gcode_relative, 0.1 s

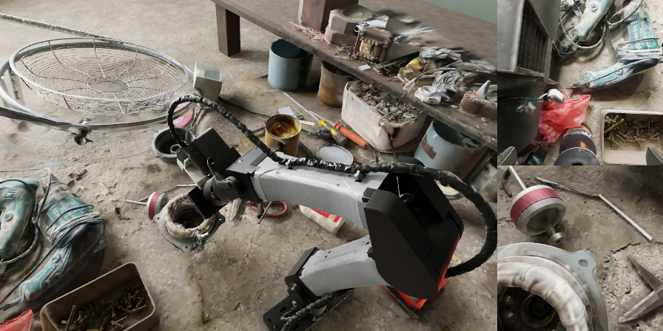R 286 -150 122, 55 14 -82, 20 -98 -3, 16. L 281 277 319, 48 0 -88, 2 -100 1, 93. Camera -117 3 702, 55 -38 -74, -57 -82 0

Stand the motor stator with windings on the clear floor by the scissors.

T1 G91 G1 X-0.8 Y-0.5 Z-2.4 A0.0 B0.5 C-0.1 S0.0
